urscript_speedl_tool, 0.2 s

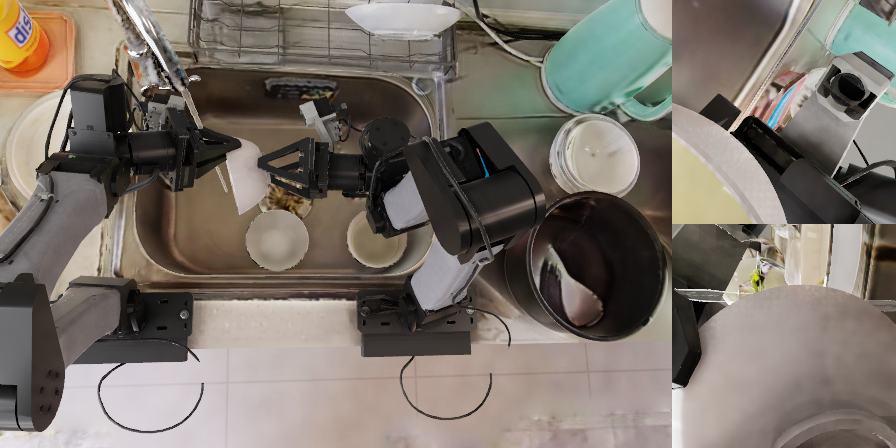R -10 748 220, -99 10 4, 10 99 6, 92. L -67 716 243, 90 37 24, 19 -82 55, 6. Camera 1049, 12 98 18, 99 -12 0

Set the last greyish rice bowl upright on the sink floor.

speedl(in_tool([-0.034, -0.010, -0.116, 0.04, -0.14, -0.01]), a=5) # right
rq_move(1) # right
speedl(in_tool([-0.004, -0.005, -0.001, 0.02, 0.01, 0.02]), a=5) # left
rq_move(255) # left
